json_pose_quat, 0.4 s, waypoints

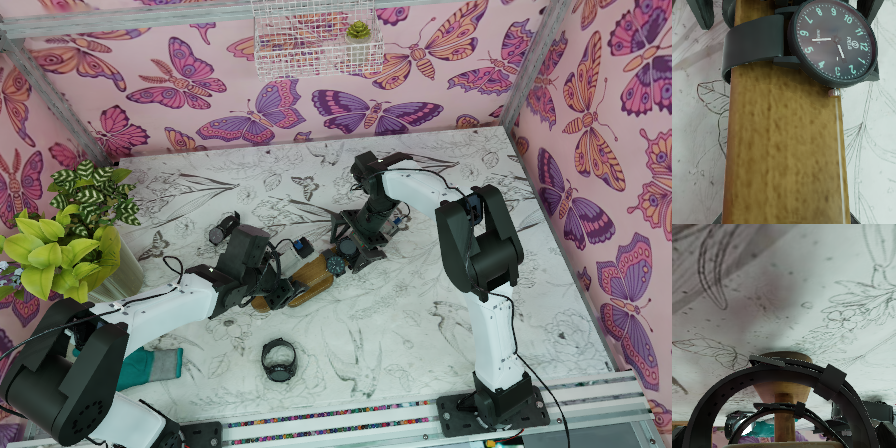R 339 -65 66, -26 51 -82, -90 -44 1, 89. L 286 42 71, 29 -59 -75, -90 -44 0, 49. Camera -87 -17 865, 54 -4 -84, -10 -99 -2
{"right": {"position": [0.339, -0.065, 0.066], "rotation": [0.156, -0.808, 0.506, 0.257], "gripper": 0.089}, "left": {"position": [0.286, 0.042, 0.071], "rotation": [0.187, 0.794, -0.494, 0.300], "gripper": 0.049}}

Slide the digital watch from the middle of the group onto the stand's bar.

{"right": {"position": [0.346, -0.078, 0.077], "rotation": [0.157, -0.809, 0.505, 0.257]}, "left": {"rotation": [0.187, 0.795, -0.493, 0.300], "gripper": 0.044}}
